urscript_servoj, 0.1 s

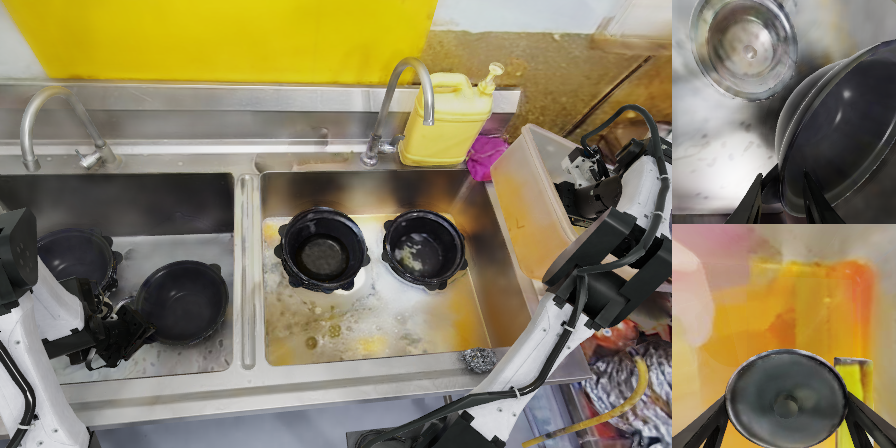R joints -46 146 136 -73 -18 -32, 404 -565 318, 32 12 -94, -17 -97 -19, 87. L joints 18 140 40 22 26 -30, 293 250 80, 31 -34 -89, 63 -62 46, 30. Camera -17 -1 1000, 51 -16 -84, -11 -99 12
servoj([-0.7943, 2.5448, 2.3754, -1.2656, -0.3114, -0.5657]) # right
rq_move(14) # right
servoj([0.3147, 2.4415, 0.6915, 0.3827, 0.4461, -0.5221]) # left
rq_move(171) # left

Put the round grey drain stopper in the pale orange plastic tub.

servoj([-0.7943, 2.5453, 2.3805, -1.2703, -0.3114, -0.5657]) # right
rq_move(0) # right
servoj([0.3131, 2.4414, 0.6863, 0.3958, 0.4443, -0.5240]) # left
rq_move(255) # left
